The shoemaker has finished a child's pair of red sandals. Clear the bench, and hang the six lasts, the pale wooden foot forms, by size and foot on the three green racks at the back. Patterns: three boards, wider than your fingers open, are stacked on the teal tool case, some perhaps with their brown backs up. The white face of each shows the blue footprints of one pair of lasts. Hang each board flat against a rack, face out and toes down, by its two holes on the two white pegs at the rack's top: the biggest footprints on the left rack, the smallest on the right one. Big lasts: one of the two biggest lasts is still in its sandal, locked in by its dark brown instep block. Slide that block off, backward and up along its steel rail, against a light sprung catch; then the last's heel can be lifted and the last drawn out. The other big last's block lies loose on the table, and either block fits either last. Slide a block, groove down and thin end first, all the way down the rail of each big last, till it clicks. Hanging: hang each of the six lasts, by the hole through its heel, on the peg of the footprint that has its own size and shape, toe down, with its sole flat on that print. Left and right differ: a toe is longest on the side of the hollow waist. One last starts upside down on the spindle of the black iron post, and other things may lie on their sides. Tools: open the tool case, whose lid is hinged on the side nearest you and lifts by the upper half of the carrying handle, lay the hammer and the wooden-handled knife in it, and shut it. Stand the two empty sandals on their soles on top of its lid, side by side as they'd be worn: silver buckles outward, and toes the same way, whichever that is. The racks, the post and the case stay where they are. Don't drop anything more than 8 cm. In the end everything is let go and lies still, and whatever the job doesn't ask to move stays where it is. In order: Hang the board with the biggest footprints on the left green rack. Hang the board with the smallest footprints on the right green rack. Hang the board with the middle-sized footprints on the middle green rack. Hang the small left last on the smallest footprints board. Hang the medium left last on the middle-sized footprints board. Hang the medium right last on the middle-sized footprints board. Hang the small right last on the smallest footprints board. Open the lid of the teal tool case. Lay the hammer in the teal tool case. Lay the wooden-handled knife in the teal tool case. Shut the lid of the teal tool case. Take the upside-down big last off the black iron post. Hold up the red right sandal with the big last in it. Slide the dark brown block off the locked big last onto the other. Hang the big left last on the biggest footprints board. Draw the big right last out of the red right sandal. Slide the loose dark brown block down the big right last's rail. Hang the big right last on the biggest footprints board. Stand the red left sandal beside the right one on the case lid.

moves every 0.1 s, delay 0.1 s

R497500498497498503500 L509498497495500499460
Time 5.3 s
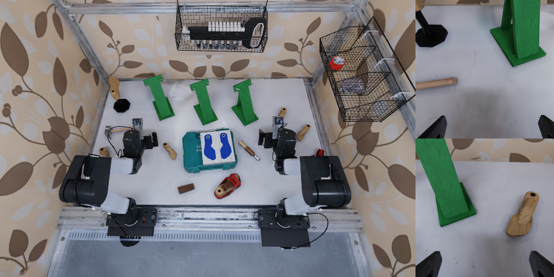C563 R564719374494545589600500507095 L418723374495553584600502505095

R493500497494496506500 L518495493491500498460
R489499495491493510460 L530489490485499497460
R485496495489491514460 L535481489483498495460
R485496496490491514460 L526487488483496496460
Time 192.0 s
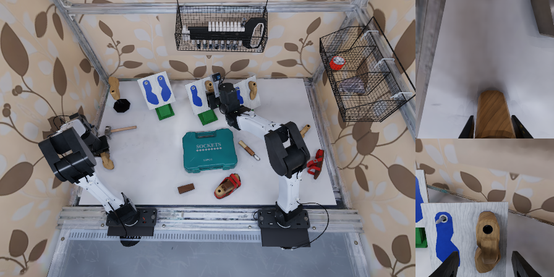C563 R498693410463538585592500540057 L371735351500600500591501542028

L501500500500501500473
L500500500500500500473
L501500500500500500473
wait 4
R505493495 L499492501501500501490
R509487491502500499500 L498485503503500502490
R516473480504500499500 L498473503503500502490
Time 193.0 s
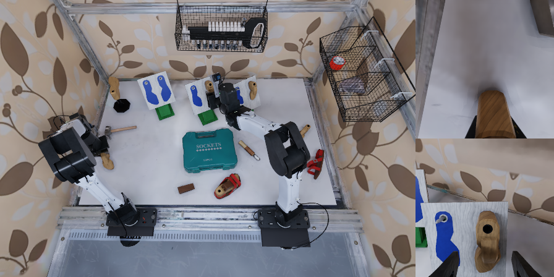C563 R498693409463538585592500540057 L371735351500600500591501541029

R520460473505499499500 L498462503503500502490
R523455472507499498500 L502459505504500502490
R523457474508499498500 L505460508506500502490
R520473480506499497500 L508469506505500501490
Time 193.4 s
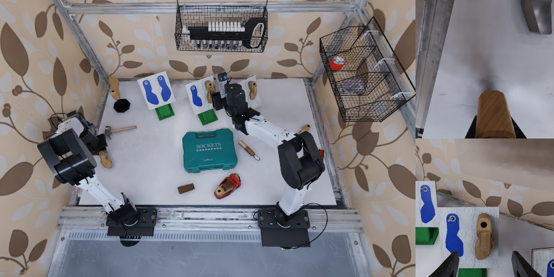C563 R505677400462530588592498540057 L371729351499600501591501541029

R520489487505499496500 L521475511508500502490
R521495494506498496500 L531477518511499503490
R516499497505498497500 L526480517511499503490
R514499504507497499500 L527480519511498504490
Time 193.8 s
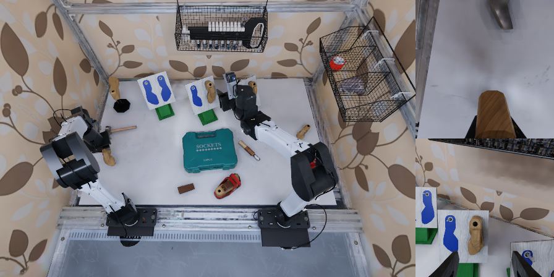C563 R512675397464528589592494539057 L380725353497600504593501537029

R513499510509496501500 L527480521512496504490
R514503513510496502500 L532479521512496505490
R517508519510497502500 L537476524514496505490
R515515523510496502500 L535476525514495505490
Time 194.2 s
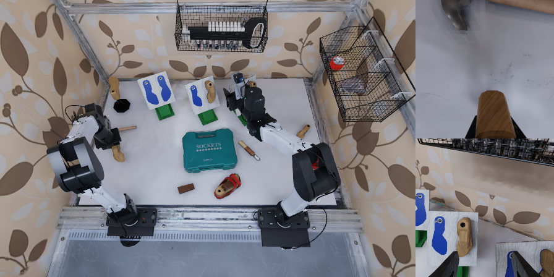C563 R519674400463519591592493539057 L391722358495599512593501536029

R514521525509495502500 L533477524514494504490
R513519521508495501500 L533477524514494504490
R509512515507495501500 L534477524514494504490
R506505511507495501500 L534476525514494504490
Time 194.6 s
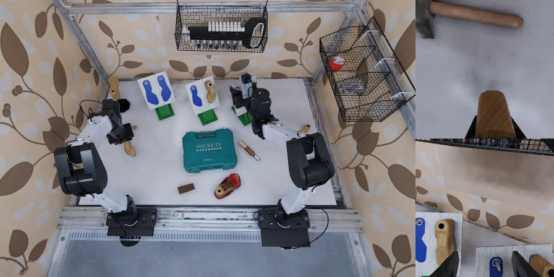C563 R525680407462512592592493539057 L403719363491598520593501536029

R501503507505496500500 L534474526514494504490
R499506504502497499500 L533472527515494504490
R497509502 L533469529517494504490
R497510502 L522470527515494503490
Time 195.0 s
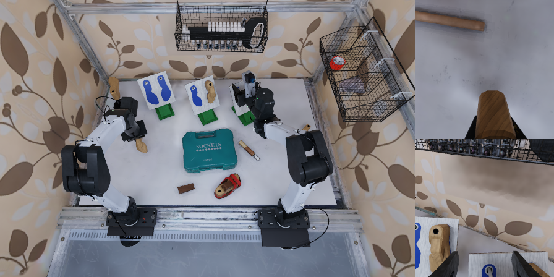C563 R526678409460507591591492541057 L416717367487596526594503535029

R497511502 L522470528515493503490
R498511502 L525469529515494503490
R498511502 L532470530516494503490
R499507501 L525476524513496502490
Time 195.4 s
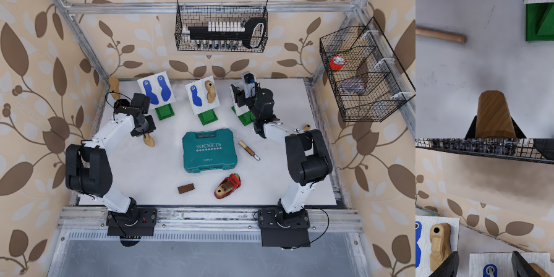C563 R526680409459508591591492542057 L426712373484592535593503536029

R500503501 L524478524512495502490
L525476526513494502490
L533472530514495503490
L527476523512496502490
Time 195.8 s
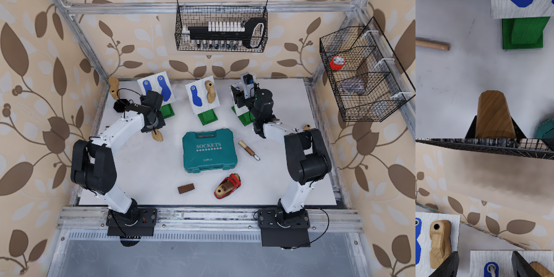C563 R525681409458509591590491542057 L435709378481589541593503536029

L525475522512495502490
L525476521512495502490
L532473525514495503490
L526476520512496502490
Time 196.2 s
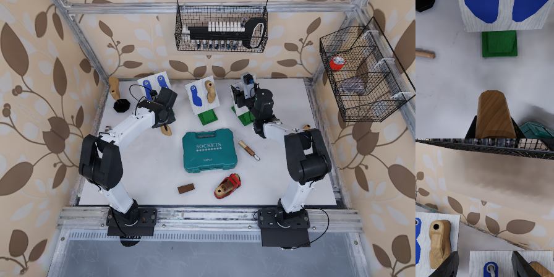C563 R526681409459509591590491542057 L445706383479585548593502536029

L525476519511496502490
L525475520511495502490
L531472524513495503490
L525476518511496502490
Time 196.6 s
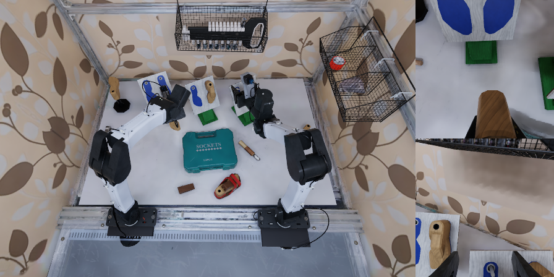C563 R526681409459509591590491542057 L455702388477581554593502536029

L525477516511496503490
L524476518511495503490
L531473523513495503490
L523477517511496502490
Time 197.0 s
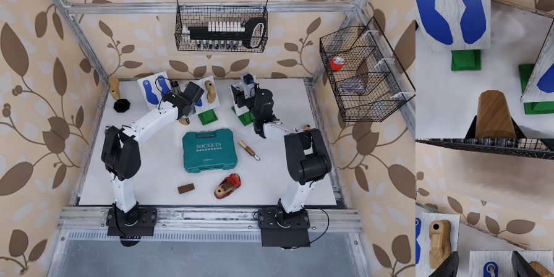C563 R526681409459509591590491542057 L465699393475576560593502537029

L523477515511496503490
L523475516512496504490
L529473521513496504490
L521477515511496503490
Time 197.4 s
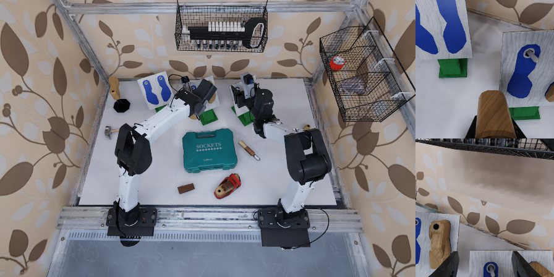C563 R526681409459509591590491542057 L475695397473570566593502536029

L518480512510497503490
L512481511510496503490
L513480514511496503490
L509482510509496502490
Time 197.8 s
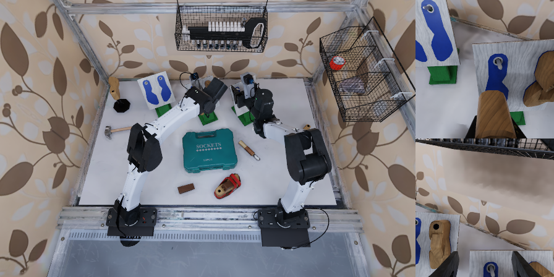C563 R526681409459509591590491542057 L482693401471565570593502537029

L503487509507497501490
L497489510506497501490
L495490511506497500490
L496492512506497500490
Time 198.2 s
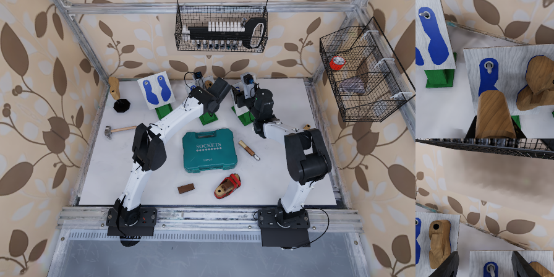C563 R526681409459509591590491542057 L483693402470563571593503537029

L495492514506497500490
L494493515506498500490
L494493516506498499490
L495492514506498499490
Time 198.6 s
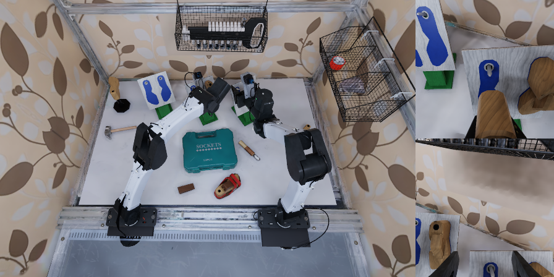C563 R526681409459509591590491542057 L483694404470563572593502537029

L496493511505498499490
L497494508504498500490
L498495507504498500490
L498495506504498500490
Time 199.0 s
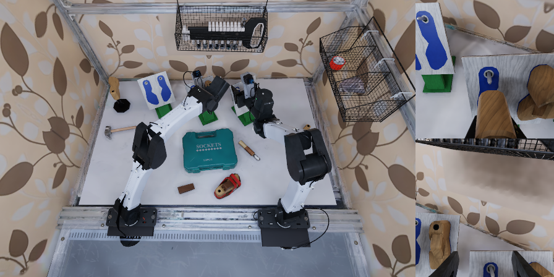C563 R526681409459509591590491542057 L482694405470562572593501537029

L498494506504498500490
L497493506504498500490
L497494504503499500490
L498495503
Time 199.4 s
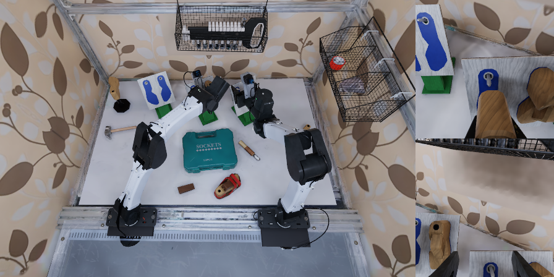C563 R526681409459509591590491542057 L482694406469560573592501538029

L499496502
L500498500
hold
hold
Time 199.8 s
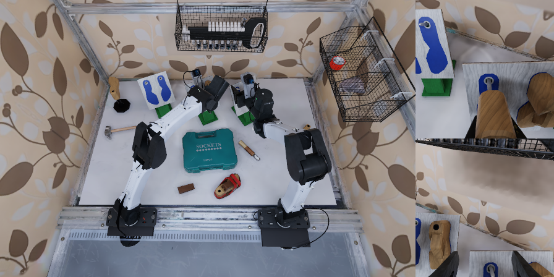C563 R526681409459509591590491542057 L482693407469559574592500539029

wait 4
L499501501
L498502503500499501490
L497503505
L497503506
L497503506
L499503505
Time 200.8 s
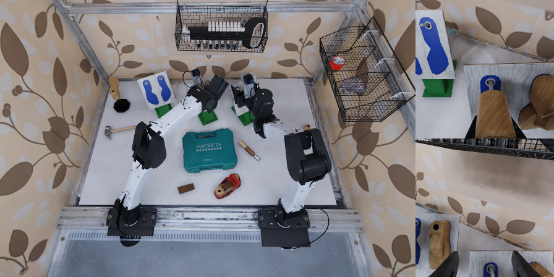C563 R526681409459509591590491542057 L480693407468559574592501539029

L501503504
L502503503
L502503503
L502503503
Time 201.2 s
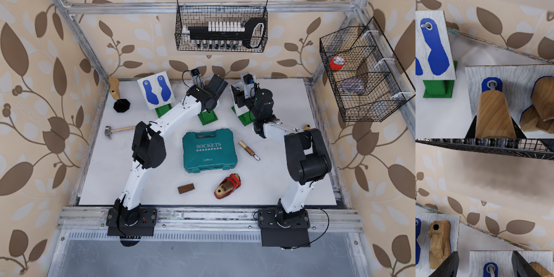C563 R526681409459509591590491542057 L480694408468559574592501539029

L501502503
L501499502
L500496502
L500496501
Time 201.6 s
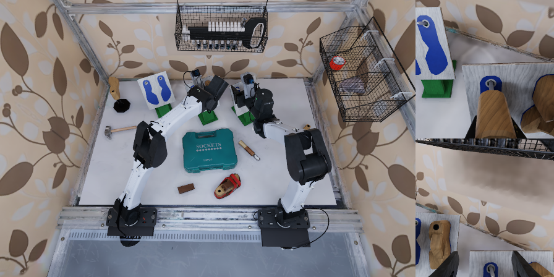C563 R526681409459509591590491542057 L481694408468559574592501539029

hold
hold
hold
hold
hold
L500501500
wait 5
L499502502
L498504503
L497506505
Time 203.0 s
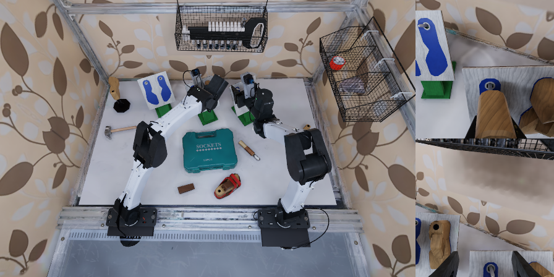C563 R526681409459509591590491542057 L480694409468559574592501540029

L498507505
L499508504
L499508503
L499508503
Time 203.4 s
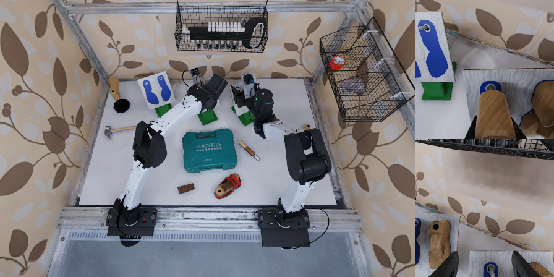C563 R526681409459509591590491542057 L480694409468559574592501539029

L499507503
L499507503
L499507503
L499507503
L500506502
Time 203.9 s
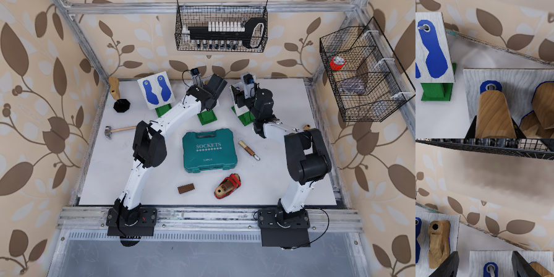C563 R526681409459509591590491542057 L479695410467559574592501540029

L501503500
L503500497
L503500496
L503500496
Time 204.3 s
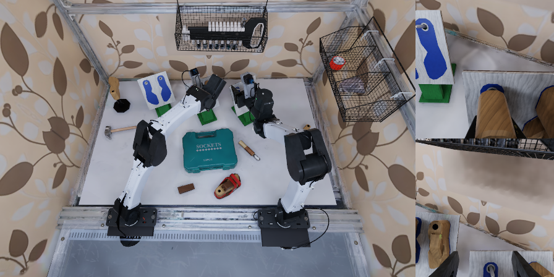C563 R526681409459509591590491542057 L479696411467558574591501540029

L502500497
L501499497
L501499498
L500499498
L500499498
L500499498
L500499498
L500499498
L500499498
L500499498
L500499498
L500499498
L500499498
L500500499
L500501501
L499502502
L499503504
L499504505
L499506507
L499505506
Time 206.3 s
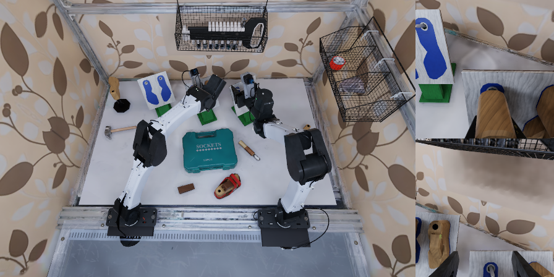C563 R526681409459509591590491542057 L479696411467559574592501540029

L500505506
L500505505
L500505505
L500505505
L500505505
L500505505
L500505505
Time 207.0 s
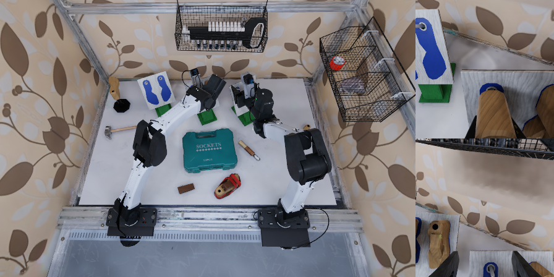C563 R526681409459509591590491542057 L479696411468559574592501539029

L501504504
L501504504
L501503503
L502502501
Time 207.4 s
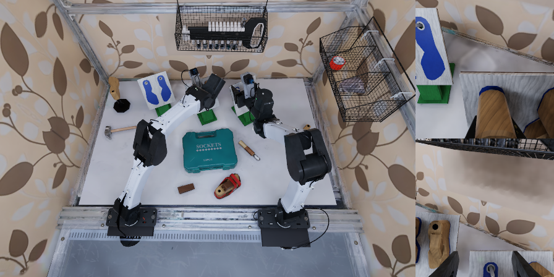C563 R526681409459509591590491542057 L479697412468559574592501540029

hold
hold
R506501496498503502500 L500501500500500501530
R511502491495506503500 L500500499500500501530
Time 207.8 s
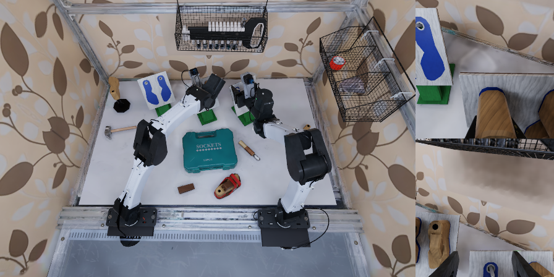C563 R526681409459509591590491542057 L479697413467559574592501540032

R520504485491510505494 L504488490501500501526
R529505478488514506494 L508474481503500500500
R529502479489514507500 L509467477504500499500
R535506479488516507500 L508461475505499498500
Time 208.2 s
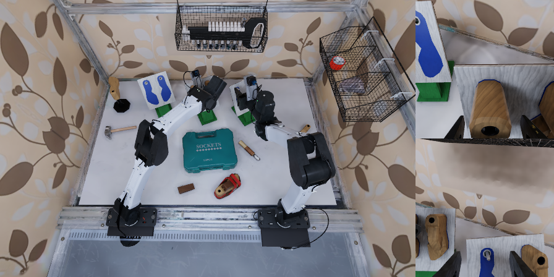C563 R531682405467515593594498534052 L482700410468561573593504537058

R539514478486517508500 L502455475506497498500
R534518480487514506500 L495455481506496498500
R535519480486515506500 L491466491505496498500
R536520480486515506500 L489478501504496498500
